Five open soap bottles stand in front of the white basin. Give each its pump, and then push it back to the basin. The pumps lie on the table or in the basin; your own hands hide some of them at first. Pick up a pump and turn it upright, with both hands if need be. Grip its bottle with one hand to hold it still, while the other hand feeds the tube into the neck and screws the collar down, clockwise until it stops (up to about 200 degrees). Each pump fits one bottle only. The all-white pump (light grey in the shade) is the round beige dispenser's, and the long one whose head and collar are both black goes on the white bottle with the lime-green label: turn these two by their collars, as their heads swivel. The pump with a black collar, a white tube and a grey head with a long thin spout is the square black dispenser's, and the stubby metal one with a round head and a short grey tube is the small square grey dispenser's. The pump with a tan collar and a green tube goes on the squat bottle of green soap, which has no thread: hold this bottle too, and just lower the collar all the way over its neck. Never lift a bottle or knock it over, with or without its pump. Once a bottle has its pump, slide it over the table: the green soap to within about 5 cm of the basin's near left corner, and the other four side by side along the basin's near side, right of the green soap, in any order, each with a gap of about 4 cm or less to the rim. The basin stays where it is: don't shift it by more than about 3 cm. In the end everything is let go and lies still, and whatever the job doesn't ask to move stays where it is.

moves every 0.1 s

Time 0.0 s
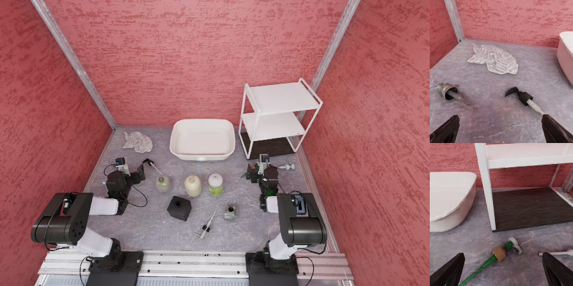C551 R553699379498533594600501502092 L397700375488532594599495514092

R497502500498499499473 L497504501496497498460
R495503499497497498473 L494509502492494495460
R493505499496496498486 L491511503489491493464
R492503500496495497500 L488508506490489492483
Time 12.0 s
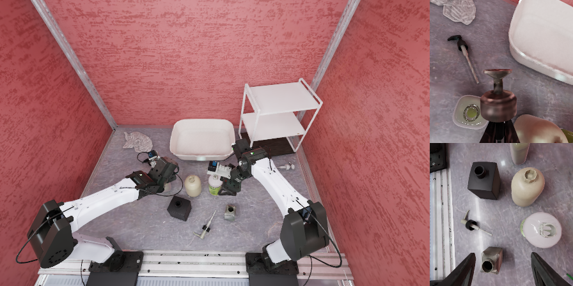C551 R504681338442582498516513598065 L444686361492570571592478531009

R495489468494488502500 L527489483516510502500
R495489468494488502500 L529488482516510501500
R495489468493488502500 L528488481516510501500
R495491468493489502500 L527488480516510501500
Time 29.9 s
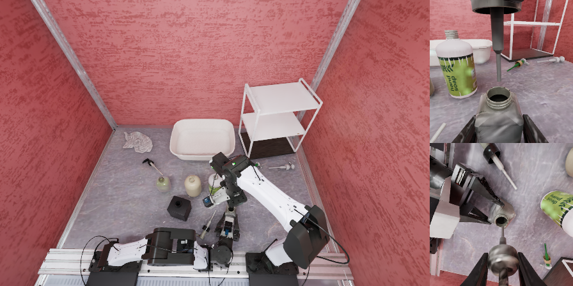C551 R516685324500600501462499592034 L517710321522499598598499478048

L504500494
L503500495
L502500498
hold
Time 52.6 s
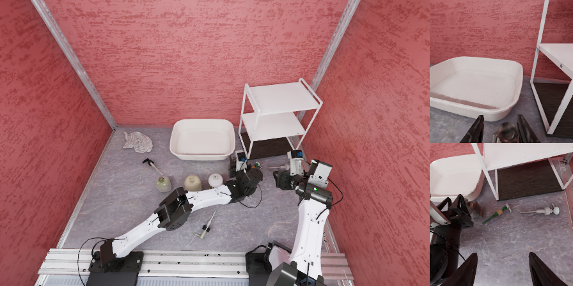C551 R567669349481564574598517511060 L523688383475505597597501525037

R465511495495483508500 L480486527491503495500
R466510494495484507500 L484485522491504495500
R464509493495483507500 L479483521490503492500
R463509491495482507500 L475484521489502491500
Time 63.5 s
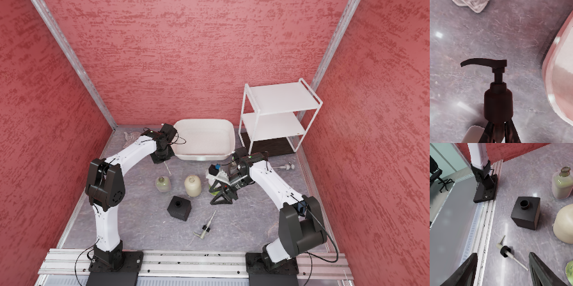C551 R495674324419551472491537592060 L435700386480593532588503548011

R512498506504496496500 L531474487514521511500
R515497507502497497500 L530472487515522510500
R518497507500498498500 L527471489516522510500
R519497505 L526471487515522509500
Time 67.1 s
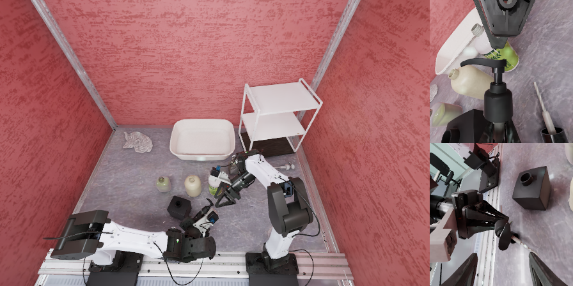C551 R500685324425552458495558581060 L486697317523546586568556452011

R495501496496501502500 L496499496503503501500
R496499498497501502500 L497497498502502500500
R497497500497501502500 L497496499
R497497499497501502500 L497496500
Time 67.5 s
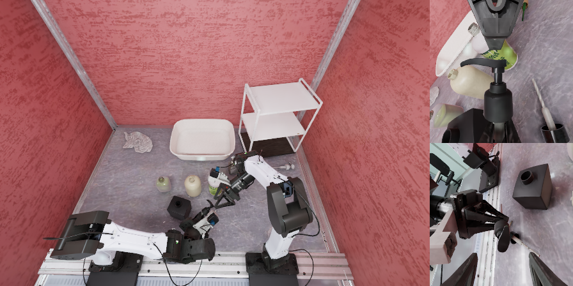C551 R499686323426552458496559581060 L486698317524546586565558451011

R497497499497501502500 L497496499
R497497499497501502500 L497496499
R497497499497501502500 L498495500
R498498499 L499494500
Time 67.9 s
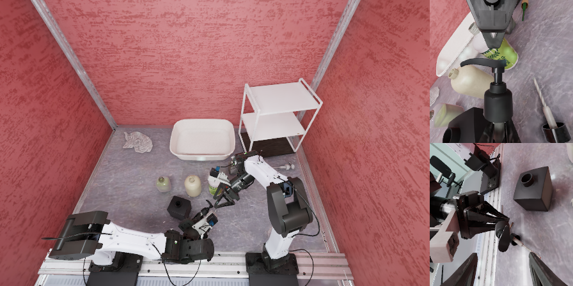C551 R499685323424550458495560580060 L485697317524545586565558451011

L500495500
hold
hold
hold
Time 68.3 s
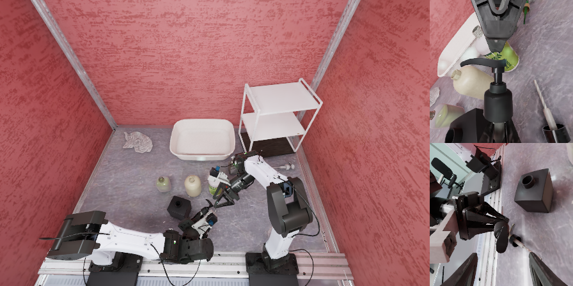C551 R498685323424549458495560580060 L485696317525544586566557452011

hold
hold
hold
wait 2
R496502502496505496500
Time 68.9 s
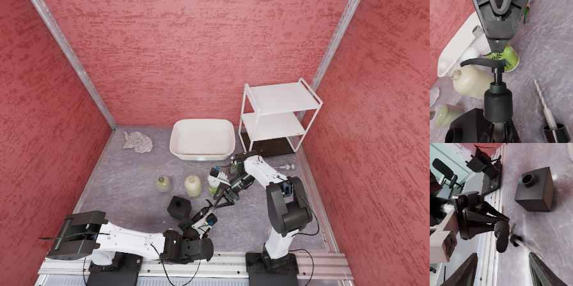C551 R498685323424549457495561579060 L485696317525544586566557452011

R493503503491511493500
R486508499492510494500
R483509495496507497500
R484505496501504500500
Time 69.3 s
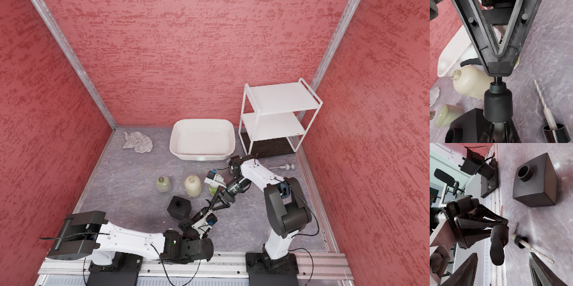C551 R495689321425550456506571571060 L485696317525544586566557452011

R485502498504502502500
R487500500505502503500
R488500499505501503500
R490499499506501503500
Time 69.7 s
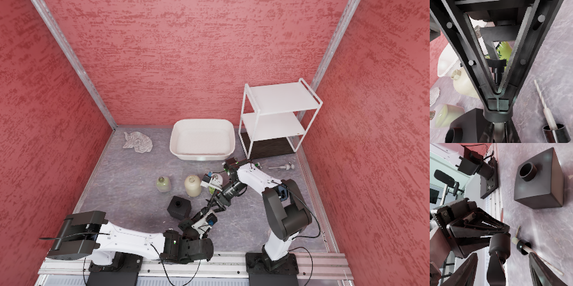C551 R491691318425550456507571570060 L485696317525544586566557452011

R491498501506501503495
R492498500506501503495
R492498500505501503491
R493498500505500503491
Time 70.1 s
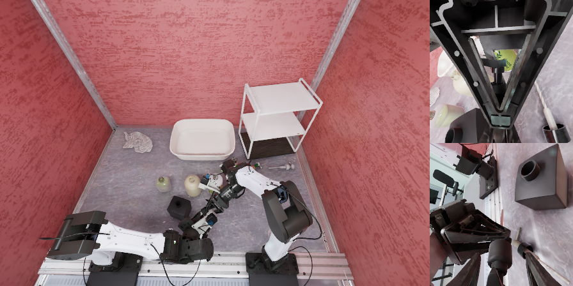C551 R489692317426550456507571570051 L485696317525544586566557452011

R494497500505500503494
R495496502506500504500
R497495502505500504500
R497494503506500504500
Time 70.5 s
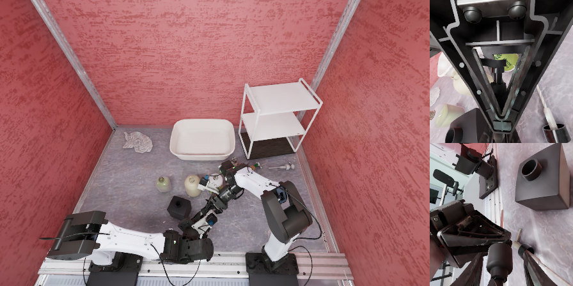C551 R489693316426550456507571570047 L485696317525544586566557452011

R498493503506500504500
R498494503506500503500
R498494503506500503500
R498495503505500503500
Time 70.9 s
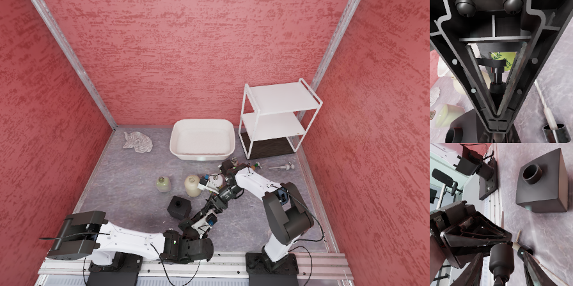C551 R488692317425550458506569572047 L485696317525544586566557452011

R499497502503500502500
hold
hold
hold
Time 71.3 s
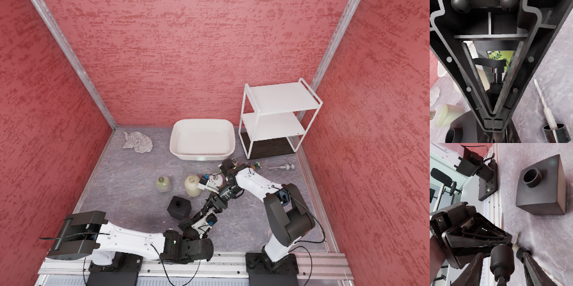C551 R488692317424550459505568573047 L485696317525544586566557452011

R500500500500500500491
R500500500500500500491
R500500500500500500482
R500500500500500500482
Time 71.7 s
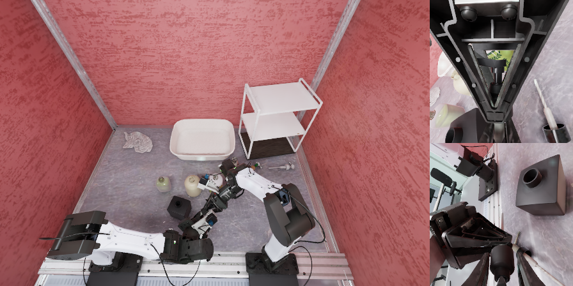C551 R488691317424550459505568573029 L485696317525544586566557452011

R500500500500500500482
R500501501500501500483
R500501500500500500491
R500501500500500499491
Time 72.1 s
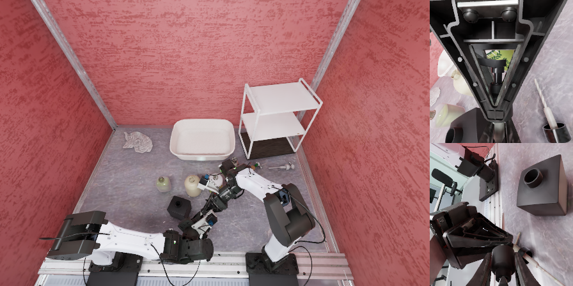C551 R488691317424550459505568573026 L485696317525544586566558452011

R501500501500500499491
hold
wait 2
L501500500500500499522
L501500500500500499522
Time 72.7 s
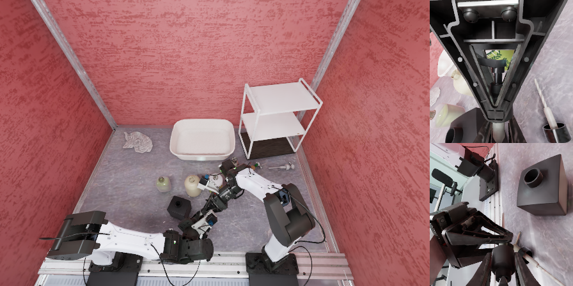C551 R488691317424550458505568573026 L485696317525544586566558452025

L500500500500500499514
hold
hold
hold
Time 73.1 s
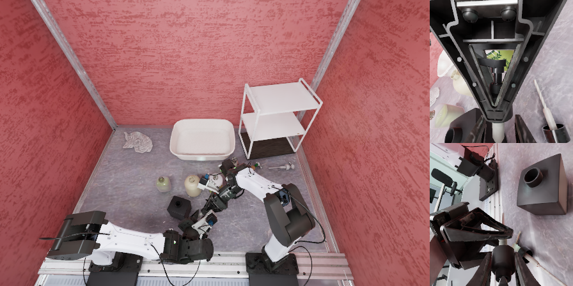C551 R488691317424550458505568573026 L485696317525544586566557452032

L493499495500498502500
L487497489500497503500
L489490478500499502500
L495480472501500499500
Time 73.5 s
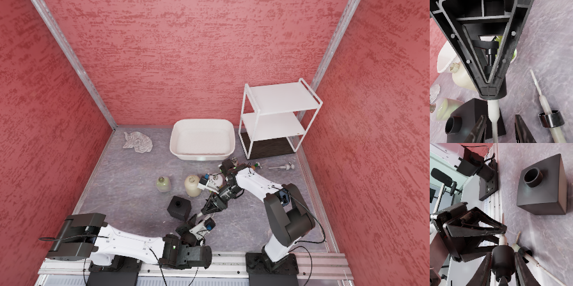C551 R488691317424550458505568573026 L483697311524546586565558450032

R502502502503497498490 L499478480504505507500
R505503504506495496490 L498481492507508517500
R507505506508492494490 L494487502510511527500
R509508505508491492490 L495489504511514533500
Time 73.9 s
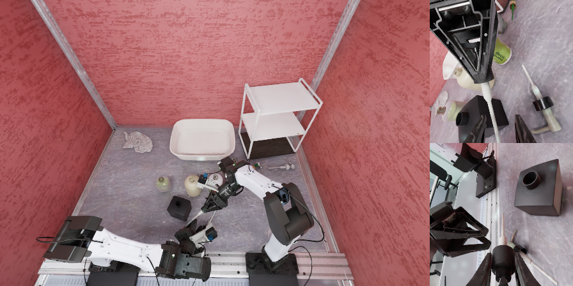C551 R488691319428555459503562578026 L483695307526546585551568448032

R509508506510488491490 L498489504514521544500
R510506507513486490490 L499489503517527555500
R509502510515485489490 L500489503519531563500
R510501511516484489490 L501489503521534567500
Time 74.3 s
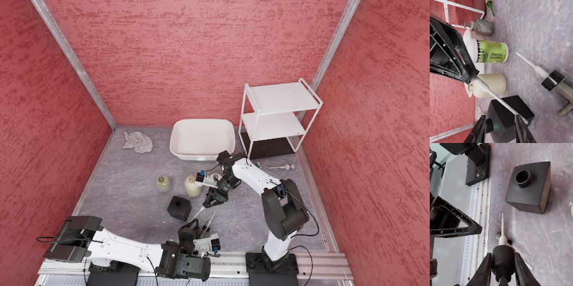C551 R490690324437567461497549587026 L483695307525546585497588453032

R508501508513485490490 L502489504516526554540
R508503505510488491490 L502490504511518540540
R507504503507490491490 L503491505507511528537
R506503503507491492490 L502494506505508523517
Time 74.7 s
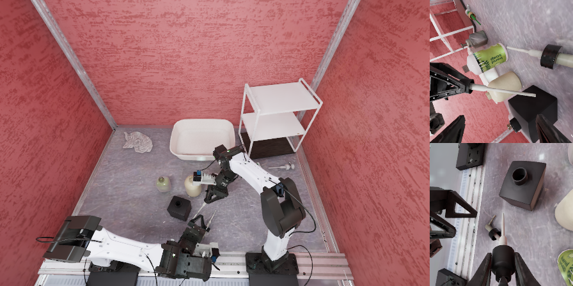C551 R491689328446576464490537592026 L483693307525546585457584467083

R504498509510489492490 L504497509504505524509
R503495513514487492490 L506500510502504526500
R504491515517486492490 L510502514501502527500
R505490514518486492490 L510504517499501528500
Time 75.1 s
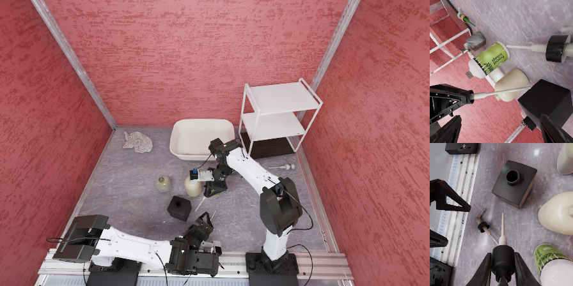C551 R491685332453583470482524595026 L486692309519547586442576471087

R507489513518486492490 L511507521497499529500
R507487514518486492490 L511509522495498530500
R508484514518486491490 L511511525494498530500
R508481514519485491490 L510512527494498531500
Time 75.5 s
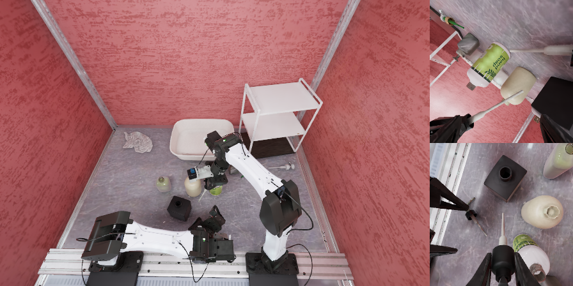C551 R492678338462591485468502595026 L494694318503551586426559467087

R509479513519486491490 L508513529493497531500
R510478512519486491490 L508513530493497531500
R512475511519487491490 L507514531492498531500
R513471510521487491490 L506514531492499532500
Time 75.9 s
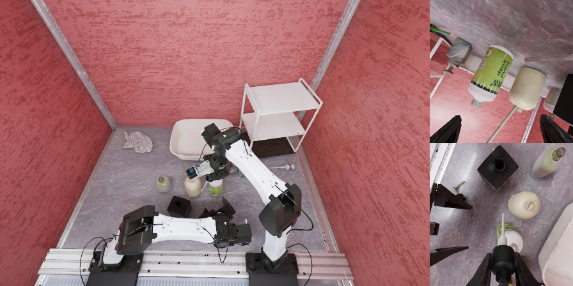C551 R494669343469595499454486588026 L501697328488553584417541462087

R517466509522489491490 L505515528492500531500
R521463507522490491490 L505515524492501530500
R519467505518493493490 L499513515493501525500
R521471505516496494490 L498511511493502521500
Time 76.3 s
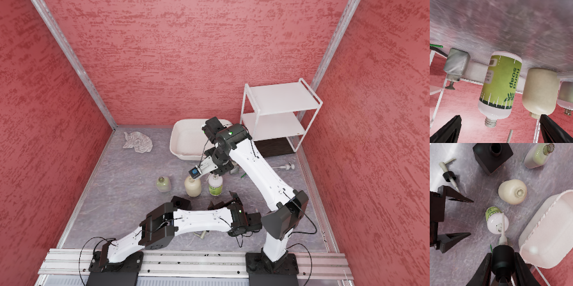C551 R498660345474596514446474580026 L507700336479553582412526460087

R521478506514498495490 L496510509494502519500
R521482507512500496490 L498509510494501516500
R519483508511500497490 L498511510495501514500
R517484508510501498490 L495511509495500514500
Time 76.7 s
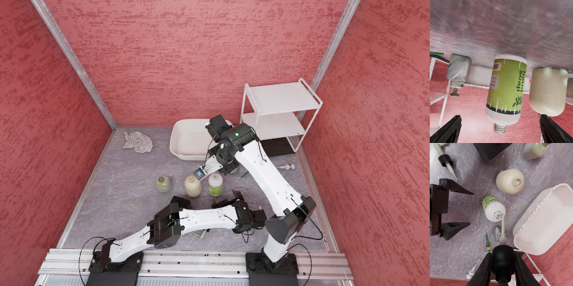C551 R503655346478595523441468575026 L510702339475553581409517461087

R513488507508501499490 L493510506495500512500
R509493504505501499490 L490508506495500511500
R506498503504502500490 L487508507495500511500
R505502502503502500490 L486508509495499511500
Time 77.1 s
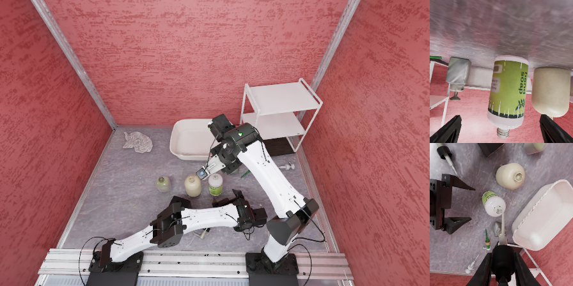C551 R505654346480595525440468574026 L510703340474553581409513462087

R505504501502502500490 L486508510495499511500
R504504502503502500490 L486509510495499510500
R503502503503502501490 L488509507495499510500
R503500504503502501490 L490509504495500509500
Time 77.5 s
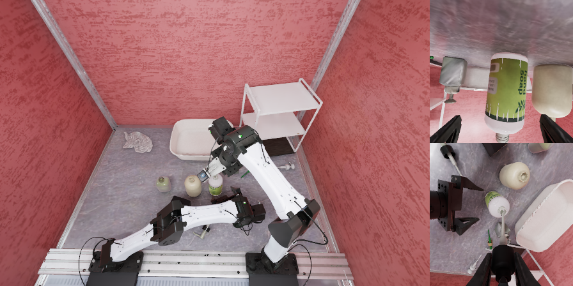C551 R506656345481595524440469574026 L509703343471553580409511460087

R502498505504502501490 L491509502496500508500
R502497505504502501490 L491508501496500508500
R502497504503502501490 L491508501496500507500
R502497504503502501490 L492508501496500507500
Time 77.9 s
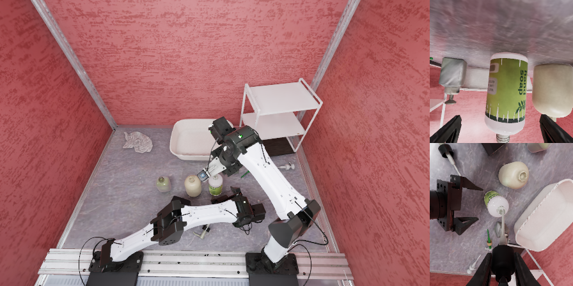C551 R506656346481595525440468574026 L508703343471553580408509461087

R502498503503502501490 L492508501496500507500
R502499503 L493508500497499506500
R501500502 L496505499498500503500
hold
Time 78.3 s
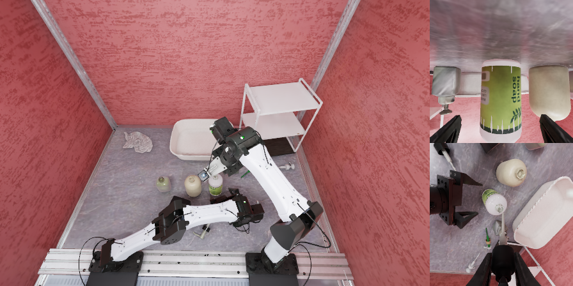C551 R506656347480594528441466573026 L506706343467553578408502460087

L501496499
L501496500
L501496500
L501496500
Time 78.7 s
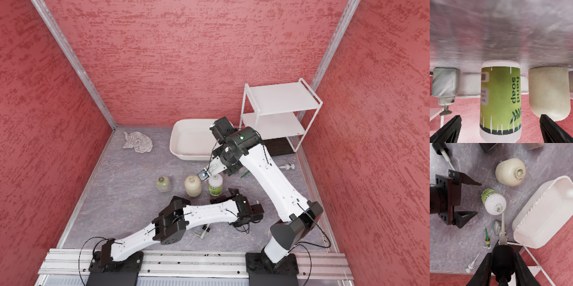C551 R506656347480594528441466573026 L506706343467553578408501460087

L501495500
L502495500
L502494500
L502494500
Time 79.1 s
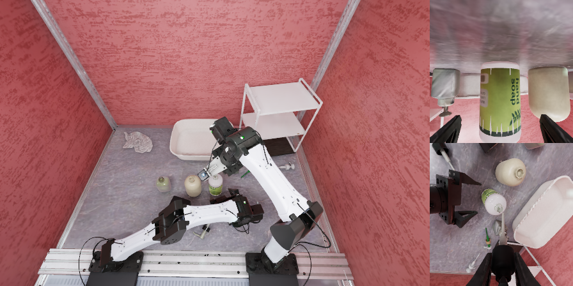C551 R506656347480594528442466574026 L506707343467553578408501460087

L502494500
L501494500
L501495500
L501497500
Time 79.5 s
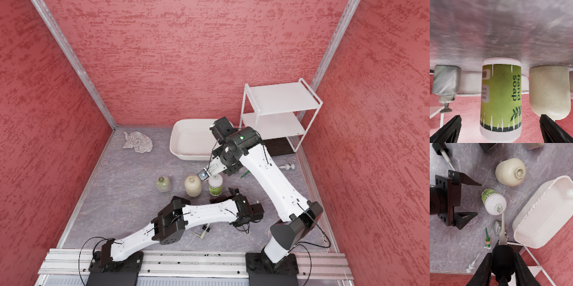C551 R506656347480594528442466574026 L506705343468553578408503460087

hold
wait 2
L502491504500500499500
L503480509501501497500
L498488517501501498500
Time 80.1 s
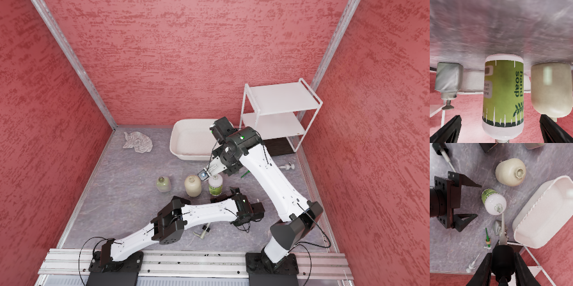C551 R506656347480594528442466574026 L507703344469554579408504461087

L492498523500500500500
L491505523
L492511521500499502500
L494513516
